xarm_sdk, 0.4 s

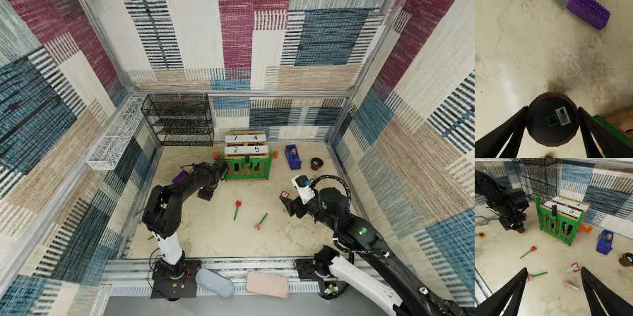R 210 -159 274, 75 51 -43, 57 -82 1, 78. L 335 208 83, 22 33 -92, 96 -23 15, 72. Camera -124 30 897, 64 1 -77, -1 -100 -2
right.set_servo_cartesian([210.1, -159.0, 273.6, 178.0, -64.5, 36.5])
right.set_gripper_position(714)
left.set_servo_cartesian([335.3, 208.0, 82.7, 170.9, -21.4, 79.9])
left.set_gripper_position(657)

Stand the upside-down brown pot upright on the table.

right.set_servo_cartesian([210.3, -157.1, 275.4, 179.4, -65.0, 35.2])
right.set_gripper_position(713)
left.set_servo_cartesian([328.5, 227.4, 64.3, 179.2, -25.4, 82.3])
left.set_gripper_position(281)
